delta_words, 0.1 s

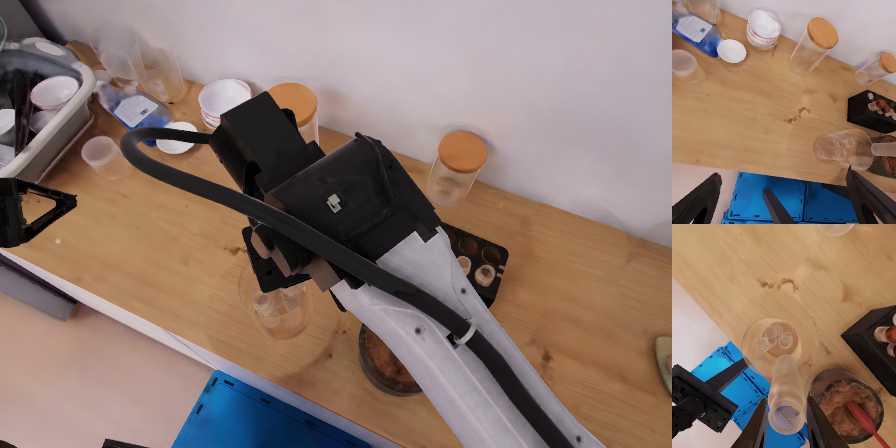R -50 434 198, -20 93 31, 92 6 39, 28. L -337 392 243, 38 71 59, 92 -31 -23, 92. Camera 703, 0 88 48, 100 0 0

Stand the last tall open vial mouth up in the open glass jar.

R left 7 up 13 near 11 tipaway 2 cw 1 close 12 L right 0 tipaway 0
